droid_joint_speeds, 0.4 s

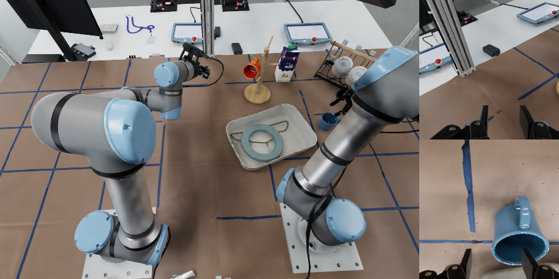R joints 45 -66 98 -101 -69 40, 516 -569 85, -1 50 -87, -100 -2 0, 58. L joints -102 -111 -111 8 77 17, 662 39 244, 74 -36 -56, -52 -84 -15, 38. Camera -121 24 940, 51 0 -86, -4 -100 -2

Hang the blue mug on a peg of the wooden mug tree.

[0.00, -0.01, 0.01, -0.01, 0.00, 0.00, 0.33, 0.00, 0.00, 0.00, 0.00, 0.00, 0.00, 0.57]
